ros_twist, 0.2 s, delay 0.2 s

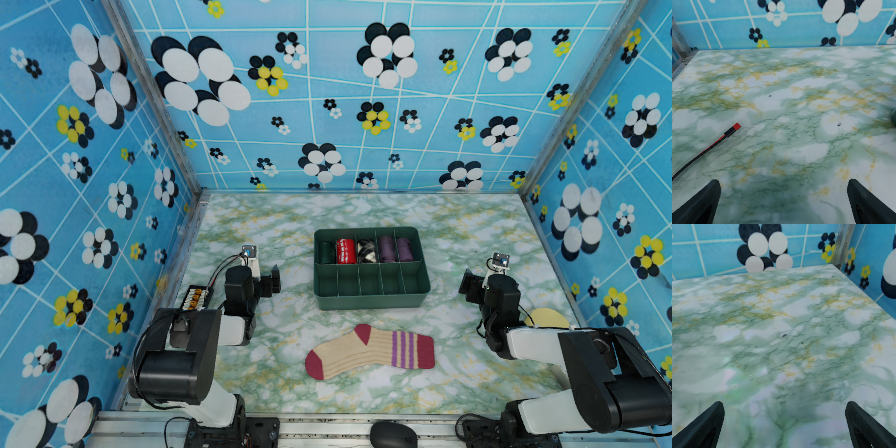R 362 -318 76, 88 -22 -41, -24 -97 1, 85. L 388 296 68, 90 1 -43, 0 -100 -3, 90. Camera -114 71 879, 63 1 -77, 1 -100 -1

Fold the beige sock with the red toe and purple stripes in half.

right_twist: {linear: {x: -0.016, y: 0.085, z: 0.043}, angular: {x: 0.07, y: 0.13, z: 0.02}}
right_gripper: {position: 0.078}
left_twist: {linear: {x: 0.000, y: 0.000, z: 0.000}, angular: {x: 0.00, y: 0.00, z: 0.00}}
left_gripper: {position: 0.090}
